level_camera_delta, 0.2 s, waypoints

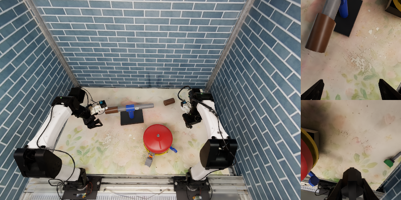R 245 717 393, 0 100 1, 94 0 35, 30. L -296 695 409, 37 91 21, 51 -1 -86, 86. Camera 899, 1 78 63, 100 -2 0

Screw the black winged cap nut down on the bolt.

R478492492499468500470 L500500500500500500501
